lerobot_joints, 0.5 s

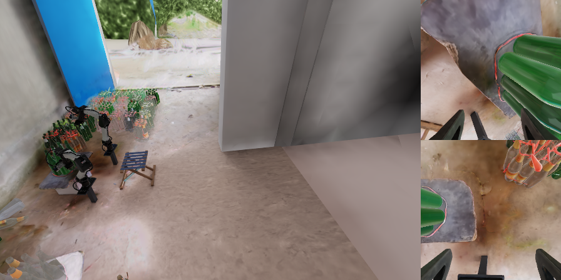R joints -13 77 99 -84 -6 -12, 277 -324 527, 48 0 -88, 1 -100 1, 94. L joints -27 50 49 -61 1 -90, 183 182 380, 41 -23 -88, 79 -40 47, 66. Camera -1187 1599 1693, 0 -82 -58, -100 0 0
{"right_j1.pos": -12.6, "right_j2.pos": 77.2, "right_j3.pos": 98.6, "right_j4.pos": -83.6, "right_j5.pos": -6.3, "right_j6.pos": -12.0, "right_grip.pos": 100, "left_j1.pos": -27.2, "left_j2.pos": 49.6, "left_j3.pos": 48.9, "left_j4.pos": -61.4, "left_j5.pos": 1.0, "left_j6.pos": -90.4, "left_grip.pos": 70}

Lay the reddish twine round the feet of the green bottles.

{"right_j1.pos": -12.6, "right_j2.pos": 77.2, "right_j3.pos": 98.6, "right_j4.pos": -83.6, "right_j5.pos": -6.3, "right_j6.pos": -12.0, "right_grip.pos": 100, "left_j1.pos": -26.0, "left_j2.pos": 48.5, "left_j3.pos": 49.4, "left_j4.pos": -64.7, "left_j5.pos": 1.5, "left_j6.pos": -87.5, "left_grip.pos": 70}
